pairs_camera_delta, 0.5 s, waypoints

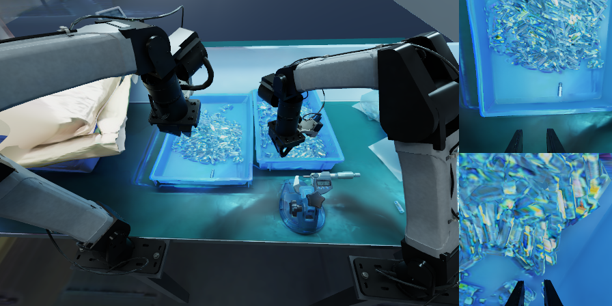R 161 -3 663, 6 69 72, 34 66 -67, 19. L -111 -51 535, 5 44 90, 100 5 -8, 23. Camera 542, -4 -65 -76

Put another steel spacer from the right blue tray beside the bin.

R: position x=+3 y=+15 z=+11 rotation rx=-2.8 ry=+1.0 rz=-0.7 grip=-1 | L: position x=+0 y=+0 z=+0 grip=+1
